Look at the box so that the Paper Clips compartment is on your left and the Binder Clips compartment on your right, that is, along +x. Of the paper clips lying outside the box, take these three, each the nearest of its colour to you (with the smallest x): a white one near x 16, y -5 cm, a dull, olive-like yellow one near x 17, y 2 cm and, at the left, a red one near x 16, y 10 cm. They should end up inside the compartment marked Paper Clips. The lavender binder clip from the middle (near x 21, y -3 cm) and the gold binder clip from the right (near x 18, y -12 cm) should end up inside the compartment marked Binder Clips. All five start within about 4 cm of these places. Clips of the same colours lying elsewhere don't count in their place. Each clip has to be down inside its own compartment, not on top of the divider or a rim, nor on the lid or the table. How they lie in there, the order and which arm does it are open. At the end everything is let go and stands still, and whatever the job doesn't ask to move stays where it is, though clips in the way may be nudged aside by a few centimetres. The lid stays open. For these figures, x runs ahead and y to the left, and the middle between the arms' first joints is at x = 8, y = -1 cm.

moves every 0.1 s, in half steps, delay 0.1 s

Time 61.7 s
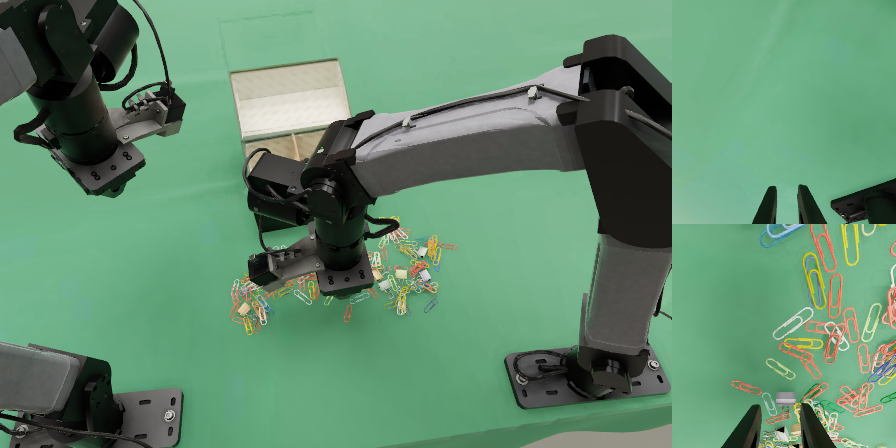C556 R503650325501600500480500598030 L431615343481597516571525434017

R491534507
R495530509
R501526510
R505524511
R507520511
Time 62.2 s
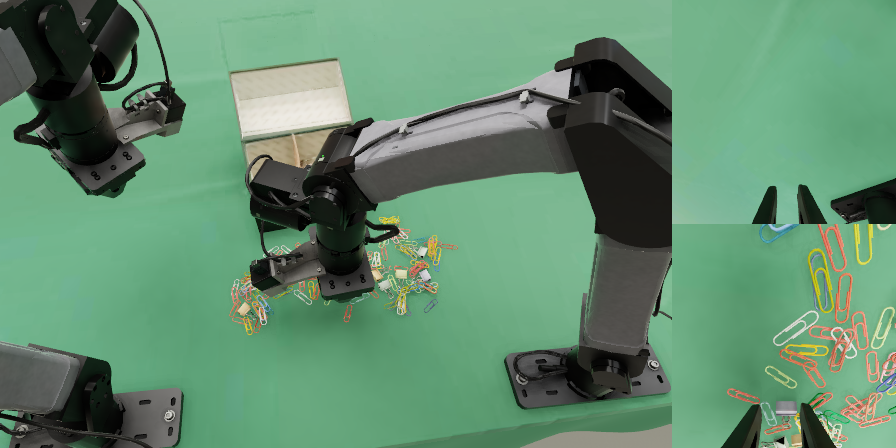C556 R503652325502600500479501598030 L431615343481597516571525434017

R507516513
R503512512
R501512512
R495506511
R489500513503498506500
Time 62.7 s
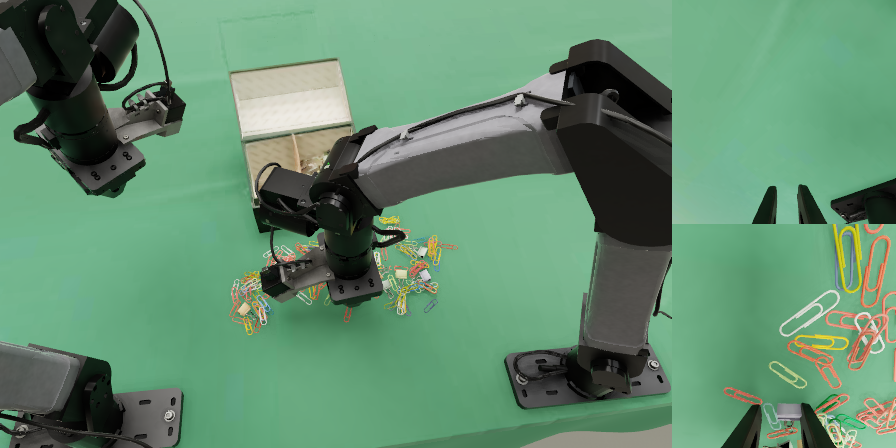C556 R506655325504600499478502598030 L431615343481597516571525434017

R489500513503498506500
R489498513503500506500
R489498513503500506500
R491498513503500506500
R493498511
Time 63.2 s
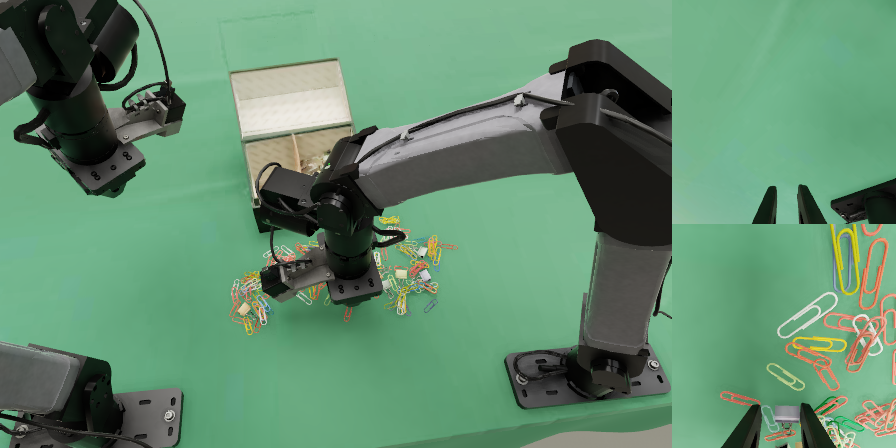C556 R506655325503600499478502598030 L431615343481597516571525434017

R495498508
R496498504
hold
hold
hold
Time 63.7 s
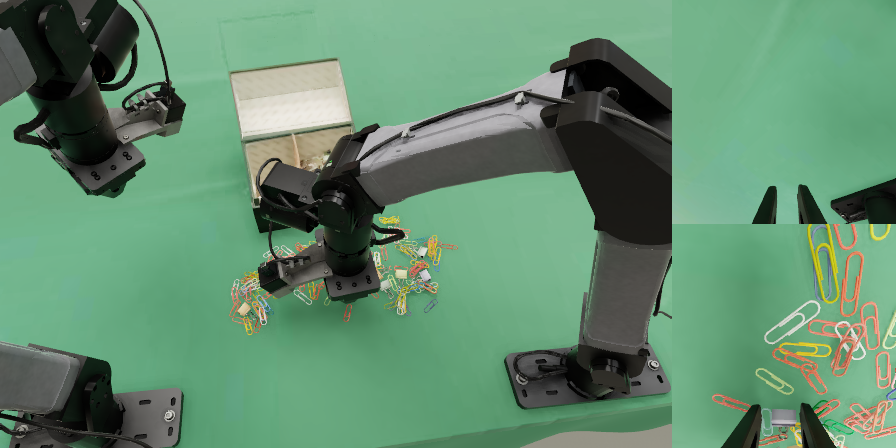C556 R505655326501600500478500598030 L431615343481597516571525434017

hold
R502500498500500498495
R502500498500500498495
R502500498500500498492
R502500498500500498492
R502500498500500498492
R502500498500500498492
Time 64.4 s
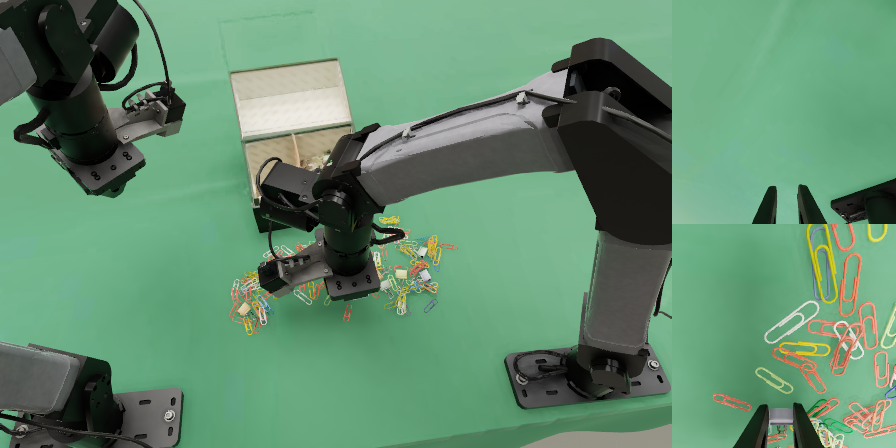C556 R505655326500600500478500598017 L431615343481597516571525434017

R502500498500500498493
R502500500498500498493
R502500500498500498495
R502500500498500498495
R502490498500500498506
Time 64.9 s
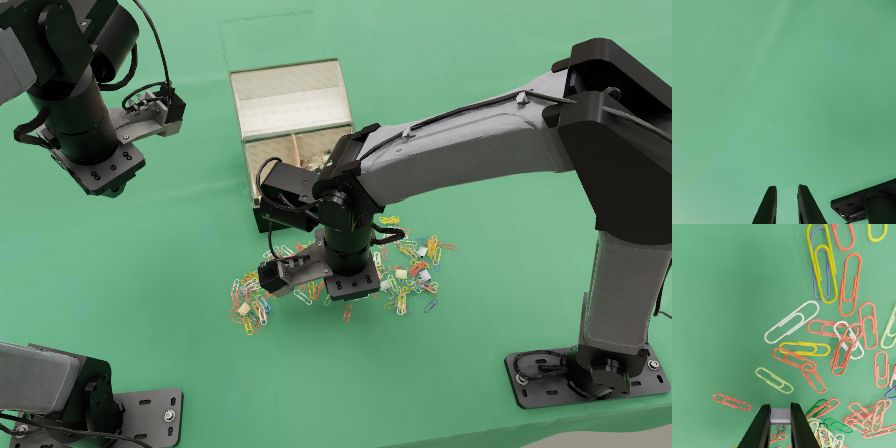C556 R505655326500600500478500598016 L431615343481597516571525434017

R502480498
R500456500
R498434504
R496440504
R500460502
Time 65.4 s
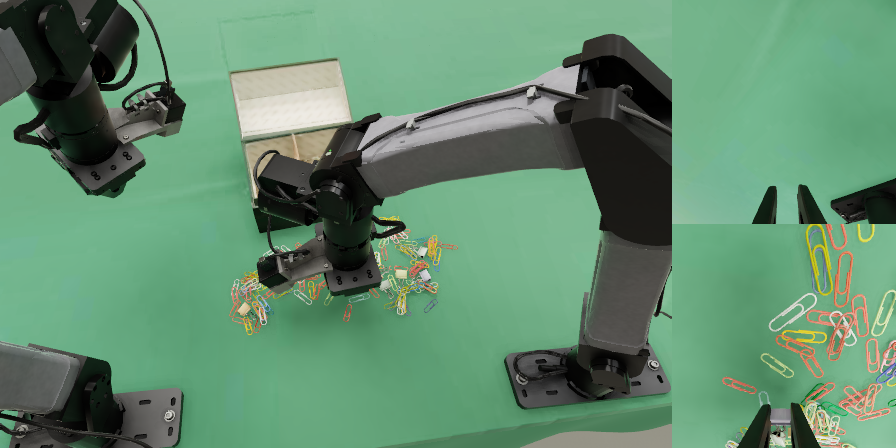C556 R504649327500600500478500598016 L431615343481597516571525434017

R506484499
R504494498
R500494500
R498494502
R496496504
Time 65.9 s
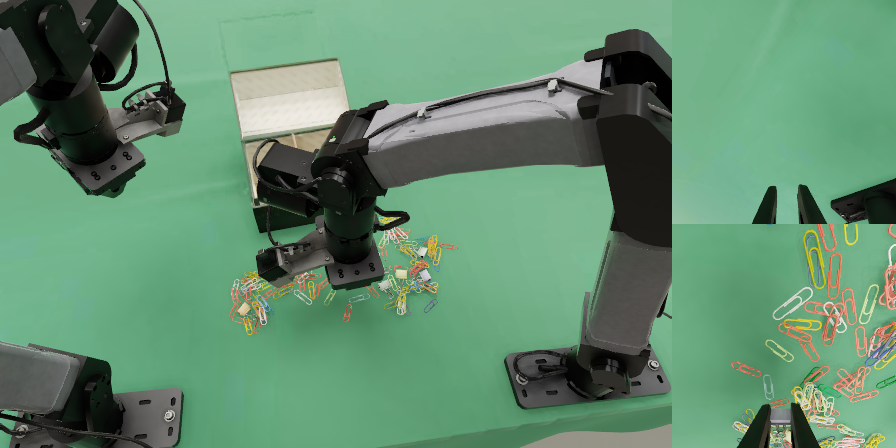C556 R505647326502600500478501598016 L431615343481597516571525434017

R498498502
hold
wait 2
R498470516502500500500
R496440532506500503500
R495414560510500503500
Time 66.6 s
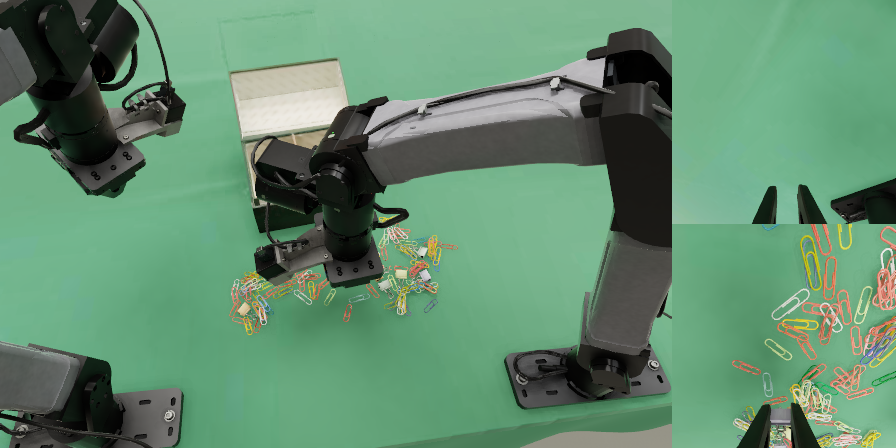C556 R504643327500600500478500598016 L431615343481597516571525434017

R505406585512500501500
R512424592512498497500
R516448588511494495500
R517474578507492491500
R511496580505492489500
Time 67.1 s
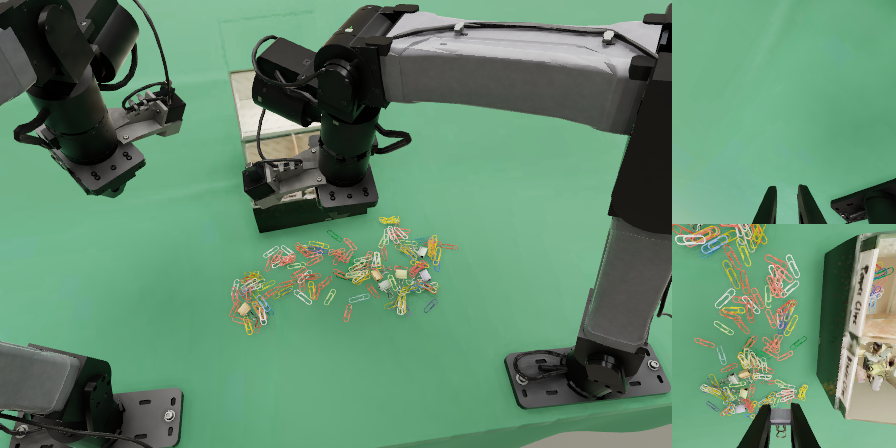C556 R502625345493599510482489598016 L431615343481597516571525434017

R502512587505492489500
R498518590505492489500
R496530590505492491500
R492540590505494492500
R494546572503494492500
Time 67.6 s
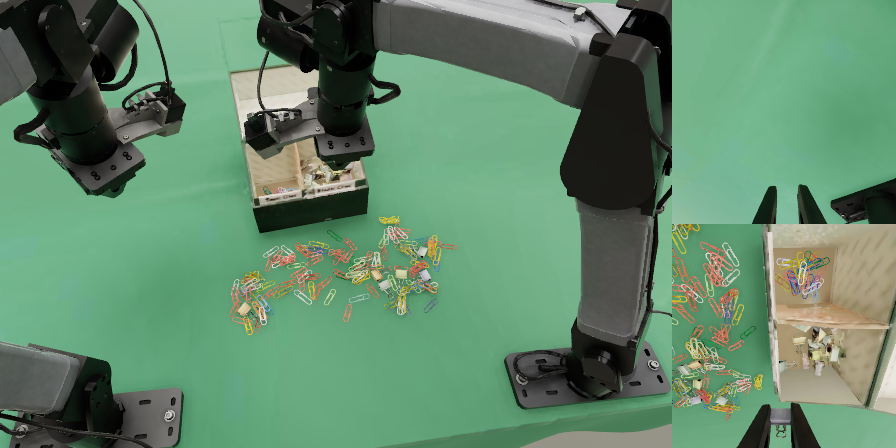C556 R501623363494599515481484597016 L431615343481597516571525434017

R494562552503494492500
R492570535501494494500
R491572527502494496500
R491578527
R493572525
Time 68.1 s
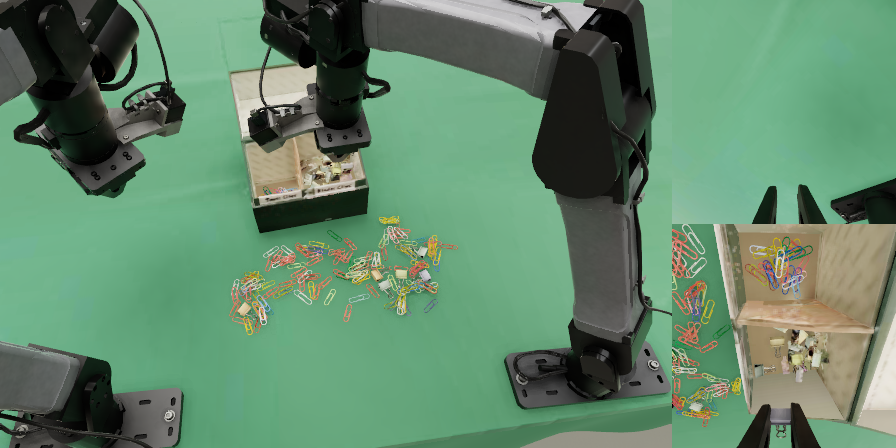C556 R501629367497599516479484597016 L431615343481597516571525434017

R491566525
R492562521
R494562519
R494564517
R496564520
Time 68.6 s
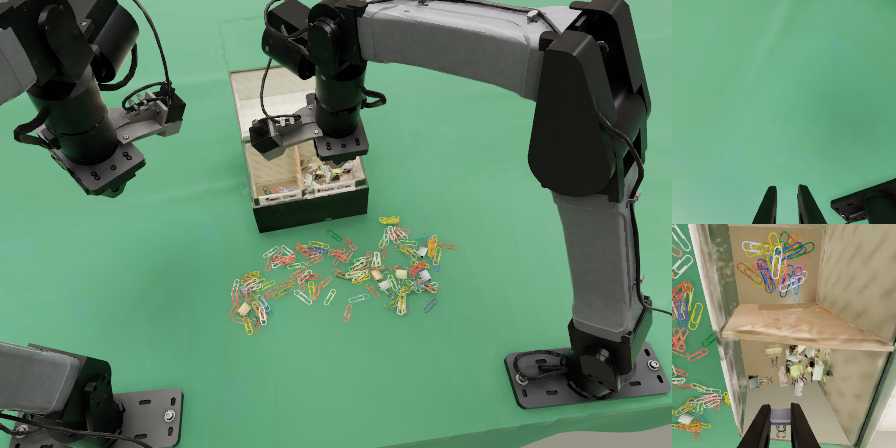C556 R500633369496599516479483596016 L431615343481597516571525434017

R496564518
R498560518
R498554516498498498514
R498548514498498498508
R498546514
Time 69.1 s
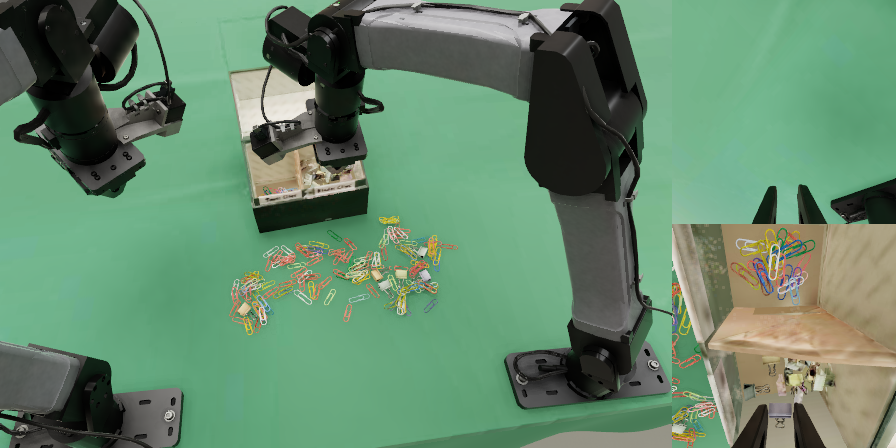C556 R500635370496599516479483596027 L431615343481597516571525434017

R497546510
R497546510
R497542508
R497524506
R496506504
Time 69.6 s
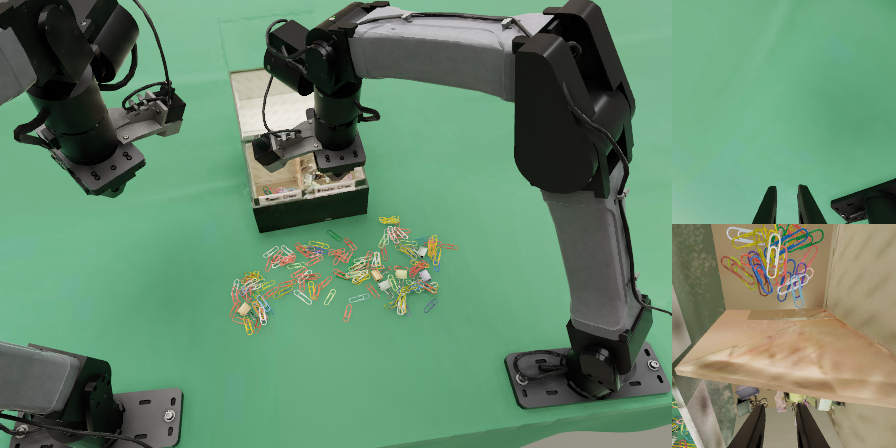C556 R500641371498599515478485596024 L431615343481597516571525434017

R498496502
R500496500
hold
R502496498
R502496498
R502496498
R500496498
R502496498
R502496498
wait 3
R501472494
R501446490
R504404484
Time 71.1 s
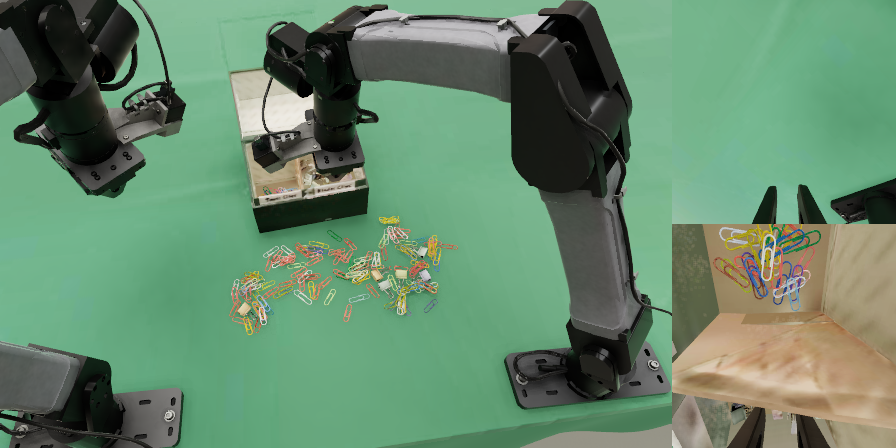C556 R500641371498599515478485596024 L431615343481597516571525434017

R502362480
R503338472
R512332461
R519382458
R523438458495500491500
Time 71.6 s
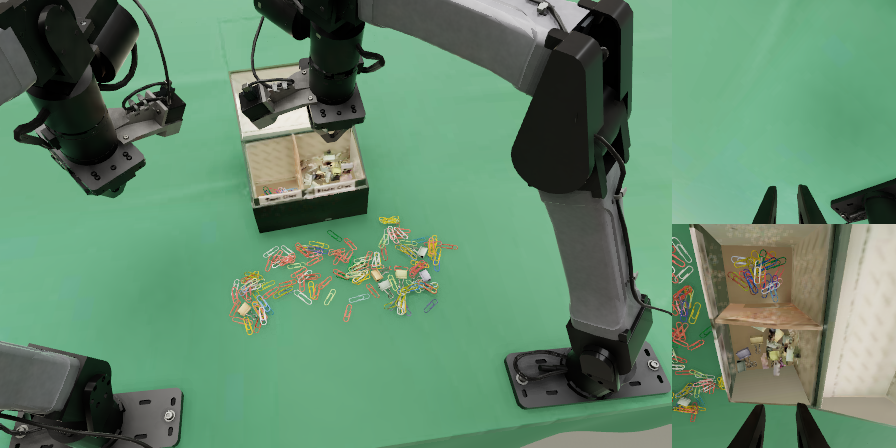C556 R498614372492598520478479595024 L431615343481597516571525434017

R524486464491502487500
R515492473495502491500
R506490483
R501490488
R501488492
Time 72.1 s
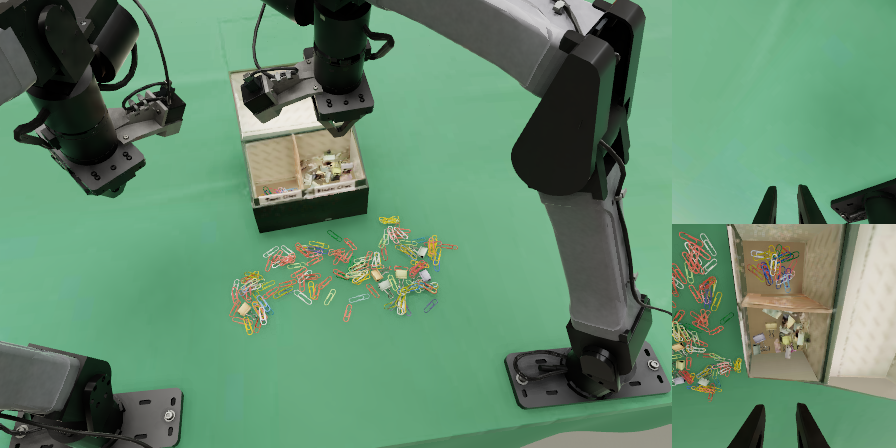C556 R501614368497599516478484596024 L431615343481597516571525434017

R500488496
R500490500
R500494502
R500496502
R500496502
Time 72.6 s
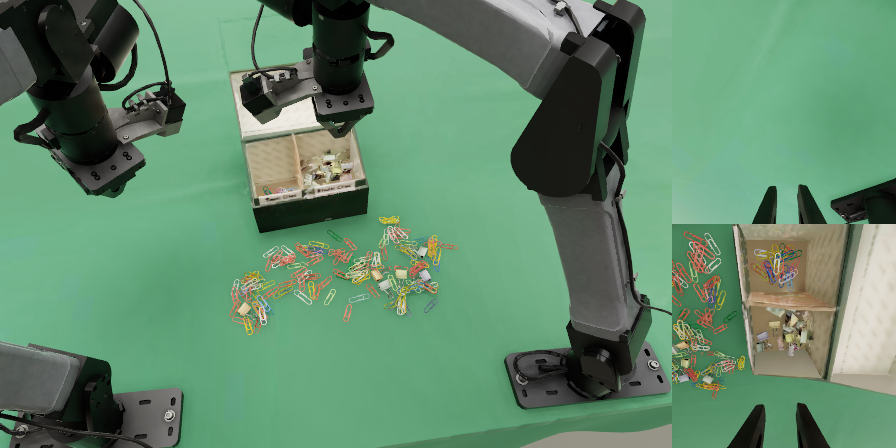C556 R501613367498599516478484596024 L431615343481597516571525434017

hold
hold
hold
hold
hold
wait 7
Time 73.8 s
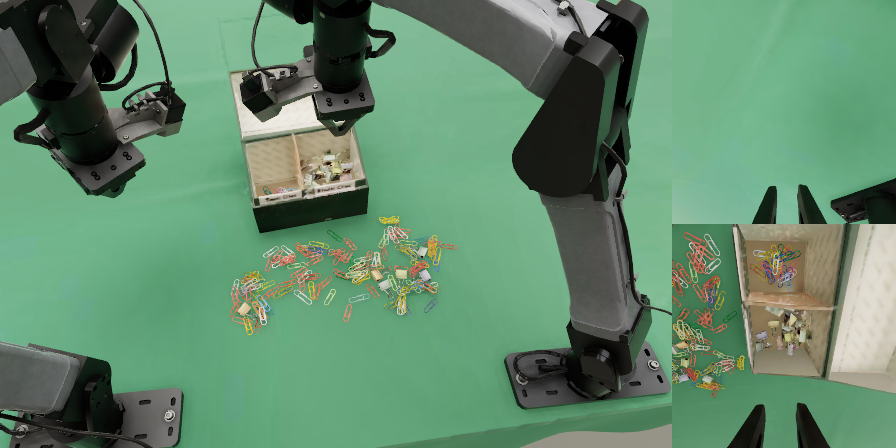C556 R501612367497599516478483596024 L431615343481597516571525434017

done
